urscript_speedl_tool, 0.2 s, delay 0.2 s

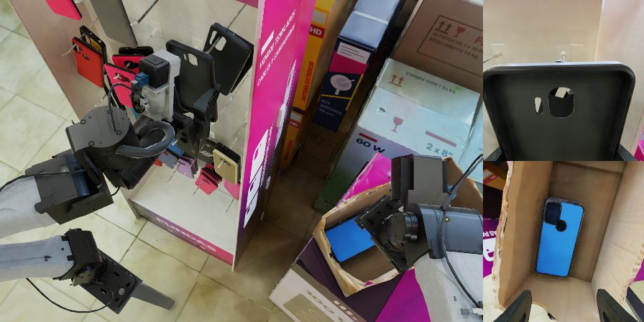R 255 638 165, 14 96 23, 61 10 -79, 61. L -74 455 360, 51 2 86, 86 -1 -51, 77. Camera 809, 0 90 44, 100 0 0

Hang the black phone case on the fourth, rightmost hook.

speedl(in_tool([-0.004, 0.003, 0.037, -0.09, -0.06, 0.07]), a=5) # right
rq_move(86) # right
speedl(in_tool([0.000, 0.000, 0.000, 0.01, 0.00, 0.00]), a=5) # left
rq_move(85) # left
